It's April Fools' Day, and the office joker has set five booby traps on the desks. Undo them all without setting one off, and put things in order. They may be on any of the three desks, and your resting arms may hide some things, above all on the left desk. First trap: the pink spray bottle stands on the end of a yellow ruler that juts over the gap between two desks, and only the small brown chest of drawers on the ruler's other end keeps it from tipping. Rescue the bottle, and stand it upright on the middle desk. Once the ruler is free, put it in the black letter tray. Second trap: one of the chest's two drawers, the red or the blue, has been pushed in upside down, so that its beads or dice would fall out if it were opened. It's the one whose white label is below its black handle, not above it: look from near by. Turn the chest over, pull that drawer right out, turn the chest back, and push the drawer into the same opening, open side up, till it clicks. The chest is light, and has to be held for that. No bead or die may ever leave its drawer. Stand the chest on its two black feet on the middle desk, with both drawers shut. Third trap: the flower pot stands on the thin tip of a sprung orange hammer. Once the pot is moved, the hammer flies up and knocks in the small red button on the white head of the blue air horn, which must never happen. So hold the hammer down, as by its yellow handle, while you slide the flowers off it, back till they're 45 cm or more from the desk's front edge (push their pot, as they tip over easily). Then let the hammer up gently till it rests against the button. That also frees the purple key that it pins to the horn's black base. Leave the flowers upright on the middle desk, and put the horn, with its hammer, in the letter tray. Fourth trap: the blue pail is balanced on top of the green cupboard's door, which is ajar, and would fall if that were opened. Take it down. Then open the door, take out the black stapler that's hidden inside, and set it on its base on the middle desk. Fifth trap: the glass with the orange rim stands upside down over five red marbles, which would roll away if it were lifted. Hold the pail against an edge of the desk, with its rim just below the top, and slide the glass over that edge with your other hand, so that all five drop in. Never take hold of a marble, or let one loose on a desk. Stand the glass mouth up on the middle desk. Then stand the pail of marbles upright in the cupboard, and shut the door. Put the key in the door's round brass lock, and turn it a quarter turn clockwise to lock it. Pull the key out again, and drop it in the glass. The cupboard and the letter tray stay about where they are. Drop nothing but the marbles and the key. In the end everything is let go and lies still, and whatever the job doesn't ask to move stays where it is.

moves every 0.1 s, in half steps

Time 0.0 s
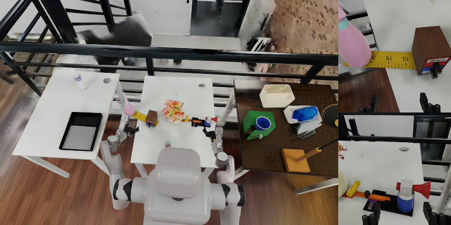C558 R579787398490527596599500510070e586779256 L443795403527560576594500467070e441786282

R481508505496502506466
R459514511490506512466
R432518518483508519476
R421520522482510521493e452518543
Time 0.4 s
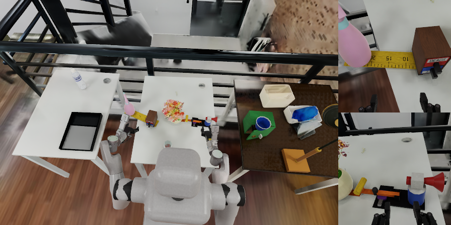C558 R570792399493535593599509504038e579781260 L443795403527560576594500467070e441786282

R405522526482512526500e444516550
R397526527478512527500
R397522527478512527500
R406518528482512526500e430502553
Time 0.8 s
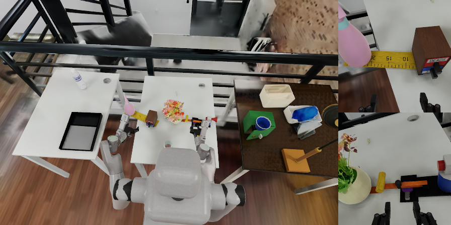C558 R552798404494549587596526492037e566783269 L443795403527560576594500467070e441786282

R421514522485508523500e468502548
R437512519488506515500
R467504514494504506500
R486498507e504502511
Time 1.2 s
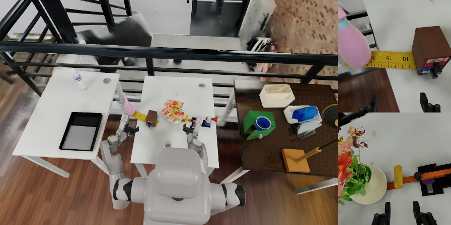C558 R542801406493554584593534485037e561783276 L443795403527560576594500467070e441786282

R499496503e510502503
hold
hold
hold
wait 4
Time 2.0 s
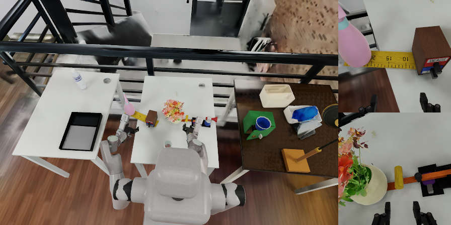C558 R542800407493554584593534485037e562783276 L443795403527560576594500467070e442786282

R500504506 L523504487502504499468
R500508513 L544510474504506499468
R499512520e532504524 L573520461507510495478
R499514526e541506532 L591524456509514495495
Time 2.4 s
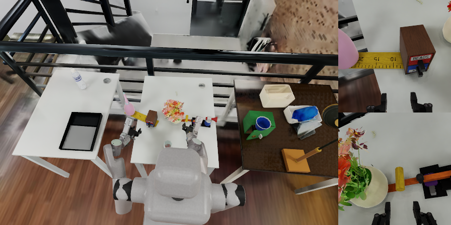C558 R541802409493554584593535485037e565783279 L453797398531556577592500462039e447786275

R502518533 L607528461508516493500
R498520537 L613528472508516493500
R497522537e530500542 L618528491508516493500
R497522539e538498546 L621528505508516493500e511498490
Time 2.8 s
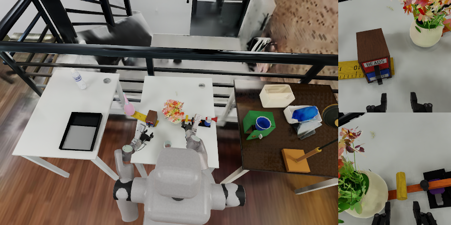C558 R540807416493554584592535485037e570783286 L475802395542549577588500452039e456786268

R503520537 L619528523510516492500e496502512
R500518534 L613530531509518495500
R496514525e526494531 L602524546507516495500
R498510518e534494528 L595518557507514495500
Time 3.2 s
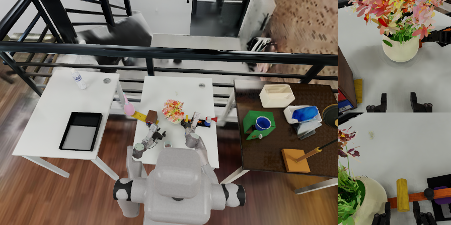C558 R540810422493554584593535485037e574783293 L496807402552543574582500443039e457787274

R504504511 L577512553507510495500e490506561
R504500505 L563510543507508495500e481502554
R500500500500498500470 L532510523503506501500
R500500500500498500470e517498505 L512504509
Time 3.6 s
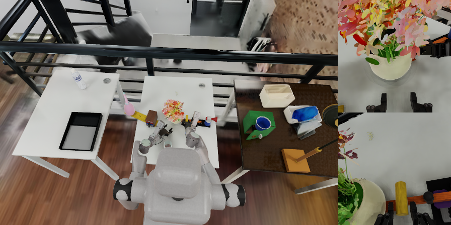C558 R540810423493554584593534486023e576782295 L506809409556539573579499439039e456788283

R500500500500500500480e515498505
R500500500502500499489
R500500500500500500489
R500500500500500500489
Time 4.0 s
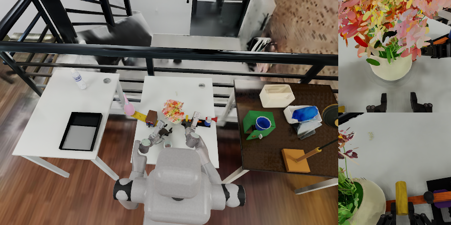C558 R540810423493554584593534486019e578782295 L506809409556539573579500439039e456788283

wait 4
L505508509
L511518517
L518524527
L523528534502498499500e495498534
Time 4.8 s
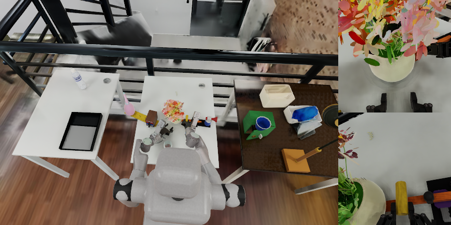C558 R540810423493554584593534486019e578782295 L508813413556539573580500440039e457788287

L522524537e490498538
L516522532501498502500
L511510530
L511504526
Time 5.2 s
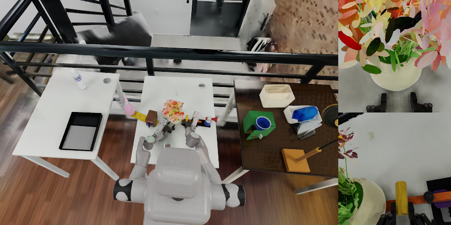C558 R540810423493554584593534486019e578782295 L511817419555539574581500441039e456788293

L507500525498498501500e486494533
L507500525e482494532
L505500526
L503500526499498503500
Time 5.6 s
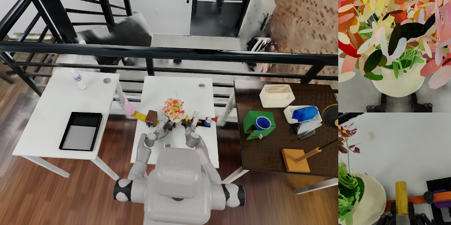C558 R540810423493554584593534486019e578782295 L512817424553540574581500442039e455787299

L503500531
L506500534498498501500
L507500536496496501500e500488540
L505500538496496501500e499486543
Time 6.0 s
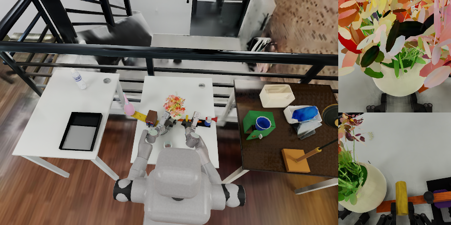C558 R540810423493554584593534486019e578782295 L513817431551542575582500443039e457785306

L506500540497496503500
L505500543497492503500
L513500542496490501500
L515500541498490501500
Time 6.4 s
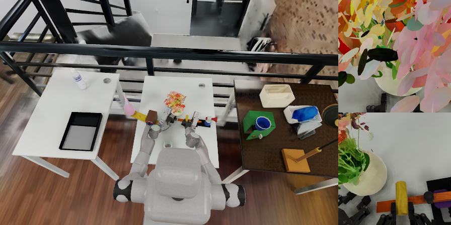C558 R540810423493554584593534486019e578782295 L514817439546544577586500448039e460782313

L515500541498488501500e516482537
L515500541498486501500e514480538
L516500539499488503500
L518500538500486500500
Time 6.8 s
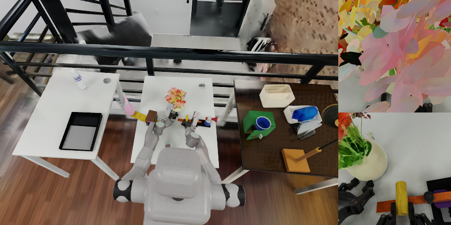C558 R540810423493554584593534486019e578782295 L516817448538545581590501457039e464779321

L523500539499484498500
L523500539499482498500
L522500537499482498500e531468540
L523500534499482498500e528464541
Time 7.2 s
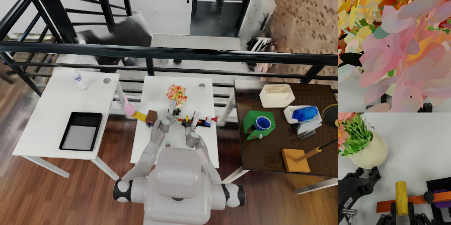C558 R540810423493554584593534486019e578782295 L519817456527545585595500470039e472773327

L520500531501486502500
L520500527500488500500
L514500521498494501500
L510500516
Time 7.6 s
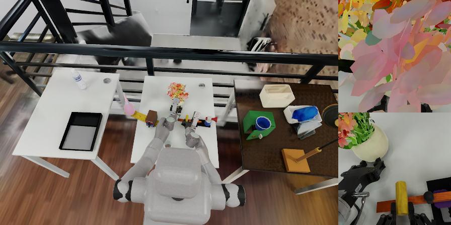C558 R540810423493554584593534486019e578782295 L522817461521545587597501476039e477767333

L505500507
Le494494506
Le491498505
hold
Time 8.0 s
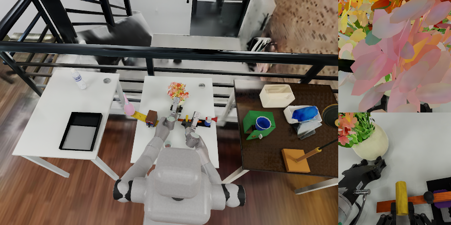C558 R540810423493554584593534486019e578782295 L522817461521546586597500476039e476766334

hold
hold
hold
L491490486
L483478472
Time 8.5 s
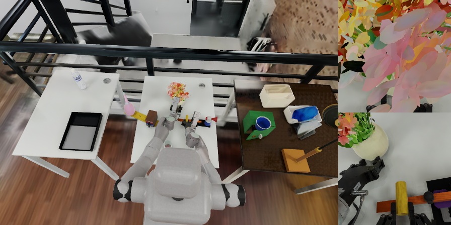C558 R540810423493554584593534486019e579782296 L521815460521546586597501476039e474768333

R500498500 L472462459
Re525496510 L467452450
R504490501499500498490e531494514 L458432456502496499531e441536460
R511482500499498492490 L453420459504492499531e444524469
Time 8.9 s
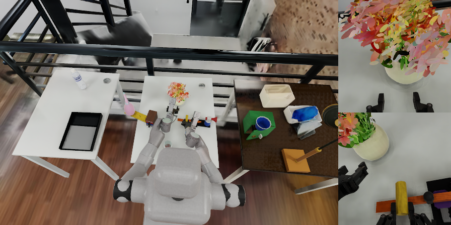C558 R540809422493554584593534486019e581781297 L514804451519546587598500478056e465776324

R517466500500500489490 L446408469506492500522
R521458499498500490490 L442408470504490499506
R529454498498500488490 L421420469504484501500
R533452497500500487490e529492515 L412432464506480500500
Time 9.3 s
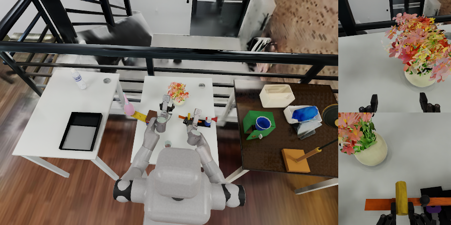C558 R545801422497556583595527486019e583781299 L500787445511543589599502487069e458780318

R539454496500500487490e535490513 L399456456506478498500
R544458497499500485490 L393464452506478498500e463520450
R547464496499500485490 L385472448504478501500e460518449
R551468494500500487490 L387470447504478501500
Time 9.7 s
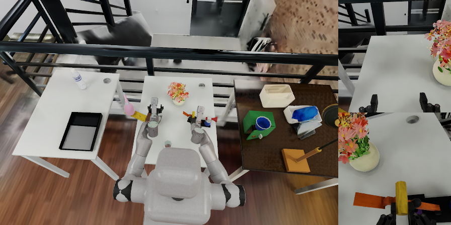C558 R552793421502557582597518486019e589779300 L479780435497540592600501503069e452784309

R556474495500500487490 L387470447504476501500
R559478493499502485490 L388470449506476500500
R557484494497502486490 L387468454506476498500
R555490493498500488490 L386468454504476499500
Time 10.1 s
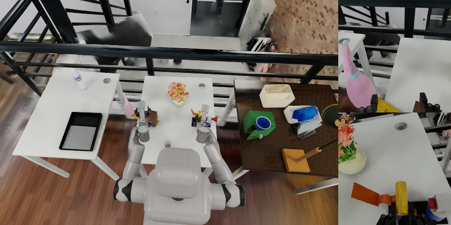C558 R563789419507557582599509486019e594778300 L457773426482537591598500519069e449786300

R550496492498500490490 L394464471504478501500
R547500494498500490490 L398464484504478501500
R537502495499500492490 L419466500504482501500
R532502495499500492490 L434468511504486501500
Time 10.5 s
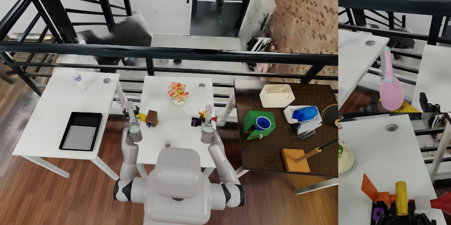C558 R571789418510557581599503485019e599777298 L440767423470534589595500532069e447786299

R524502496 L465480510502492499500
R518502496 L484492504
R510500498499500498514 Le484496502
R506500500499500498507 Le481496501
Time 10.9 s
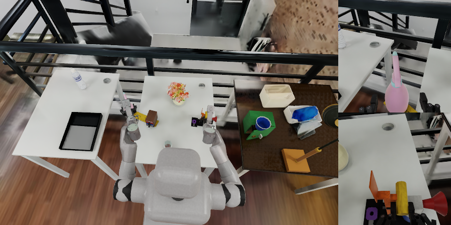C558 R574790418511557581599501486023e601776297 L436765424468534588594499534069e446785301

R502500499499500498512
R502500499499500498506
hold
hold
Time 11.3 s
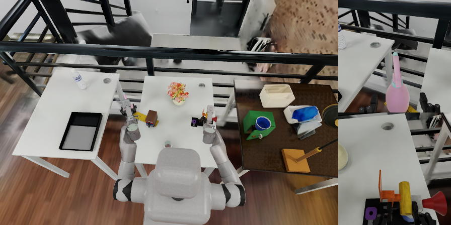C558 R574790418511558581599501486032e601776297 L436765424468534588594500534069e445785301

hold
hold
R501498502500500500507
R500500500500500500507
R500500500500500500505
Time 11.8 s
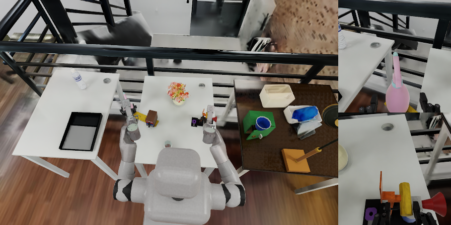C558 R574789418512557581599500486038e601776298 L436765424468534588594500534069e445785301

hold
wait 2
R500502500500500500508
R500502500500500500508
R502502499500500500506
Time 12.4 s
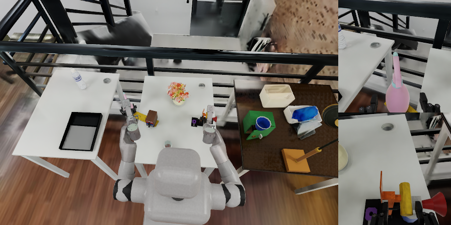C558 R574789418512557581599500486045e601776298 L436765424468534588594500534069e445785301

hold
hold
hold
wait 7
R498490488 L499502509500498500481
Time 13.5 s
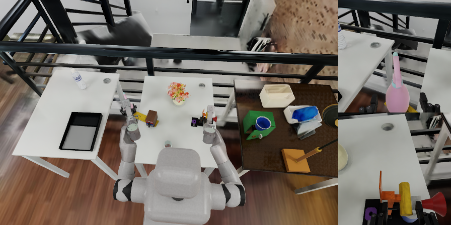C558 R574789417512557581599500486046e601776297 L436765424468534588594500535067e445785302

R496482476 L497504516500496500481
R495472463 L496508525500494500486
R494468455 L496510531
R511460454500500500482 L497512537500496500500
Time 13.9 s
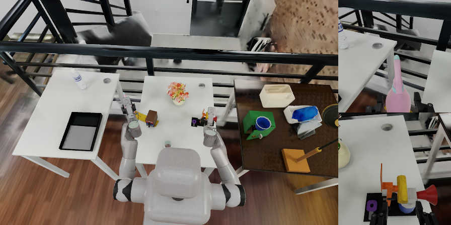C558 R574784410512557581599500486043e601777293 L435767430464534587593500538051e446784306

R527456456499500498482 L491512539500494500500
R559448468498498494487 L490514542
R581446477497498492500e561472493 L488516543
R606444483498500488500e586456490 L485516542
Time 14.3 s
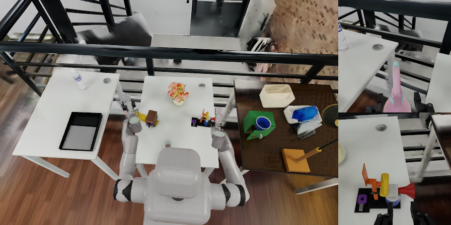C558 R585775404512560580599497488029e608774290 L432770438463534586592500540051e446782311

R619442482499498485500 L482514538
R624448478497498486500 L484512533
R624460472495498487500 L488510530
R624470468495498487500e608400433 L491508522
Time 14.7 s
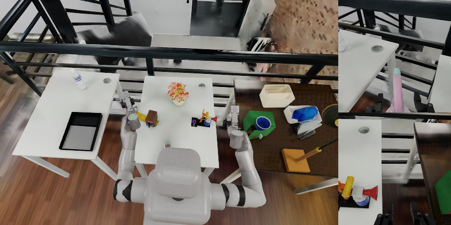C558 R608765399513560579599490491029e623763283 L429772444462534586592500540051e444780315

R627476464495498485500e607380419 L494506517
R636486463493498481500 L497502510
R631496463492498484500
R623512464491498486500e532418431
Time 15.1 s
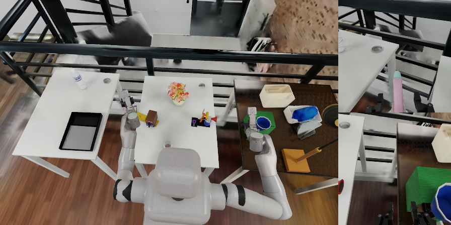C558 R632761394516560578598481494029e638745269 L429773446462534586592500540051e444779316

R618518468491498488500e521428441
R598524471491498488500
R580522475493500492500
R541516485 L500502500500500500460
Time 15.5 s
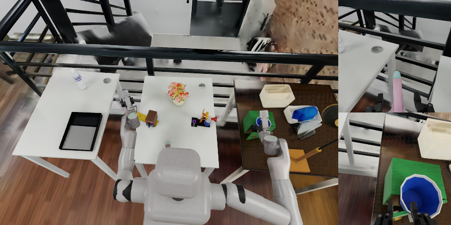C558 R649764389519562577597474497029e640736261 L429773446462534586592500540045e444779316

R517508494 L500502500500500500460
L500500500500500500461
L500500500500500500481
L500500500500500500488
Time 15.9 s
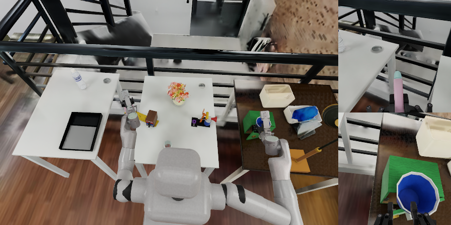C558 R651764389519562576597474497029e640735261 L429773446462534586592500540013e444779317

L500500500500500500488
L500500500500500500488
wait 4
R498500501 L500490500
R497502503500502500500 L500478500
R494504506 L510468509502504499490
R491502510500504500500 L519462517502506499490
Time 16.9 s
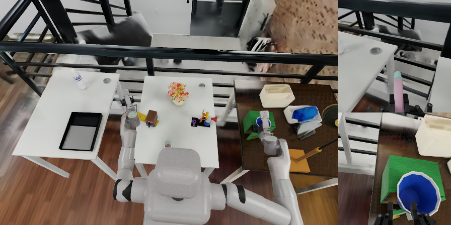C558 R650765389521562576596474495029e640735262 L430769447464534587592500538013e444778319

R494506517 L543470536502516499490
R496512523e516470520 L563480551502522499490
R505518530e518460525 L580492567500528500490
R511530530 L592496577500534500490
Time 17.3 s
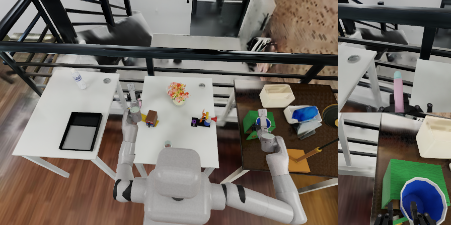C558 R650768394521562576597475494029e643730266 L444767458480534592598499521013e444773326

R511528530 L593500581501534502490
R511520530 L590502578501532502490
R506512523 L574510564501526502490
R506508517 L557516552500520500490
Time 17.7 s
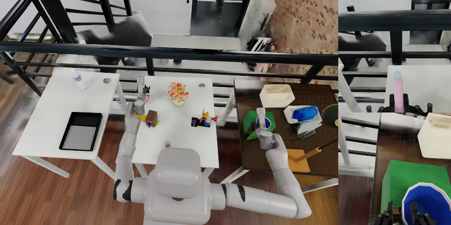C558 R651773399521562575597474494029e645725271 L461768472500534594600500500013e444765335

R503500509 L537528531500512500490
R503498503 L521530516500506500490
L510528505
L505518502
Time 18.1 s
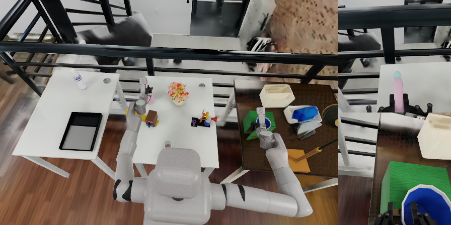C558 R652773400521562575596474494029e645723272 L464774475504534594600500496013e445763337

R500498500500502500472 L504508501500500500538
R500498500500502500472 L504506501500500500538e512506498
R496500501500500500482 L506502500500502500532
R496500501500498500495 L506504498499500498512
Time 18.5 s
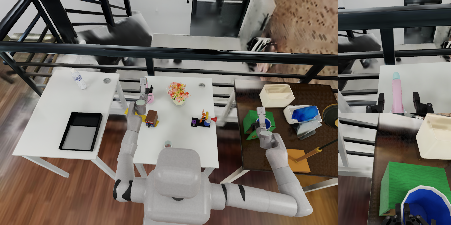C558 R652773400522562575596474493006e645723272 L465774476504533594600501495049e446764337

L501504497
L502504499
hold
hold
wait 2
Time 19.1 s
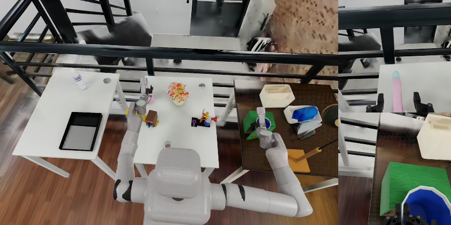C558 R652773400522562575596474494005e645723272 L465774475504534594600501496049e446764337

hold
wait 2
R500490500 L499494481
R500480500 L499486462
R490468491 L503484437499508503500
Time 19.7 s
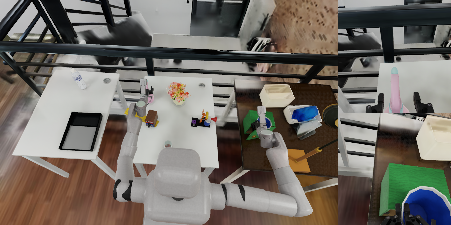C558 R652770400522562575596474494005e645724271 L465773470505534594600500495049e444767333

R482466481 L503486420499514503500
R467472463501496502496 L512498404496530508521
R457476447501494502496 L521510394493542511521
R441484426499480503496 L522522386491554516514
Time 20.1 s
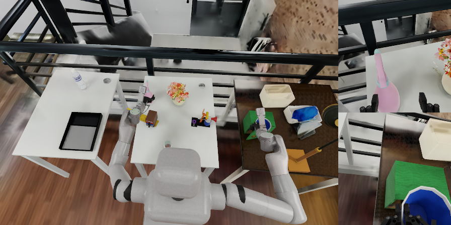C558 R644764392517562576596474499005e642731263 L470772451526538589595504471068e430770321

R432488412499468503496 L532532382489562517500
R431494397497458503496 L527536382490564519500e402456448
R427498388495450504496 L531536380490566519500e417450460
R433506386494448502496 L529536381488566519500
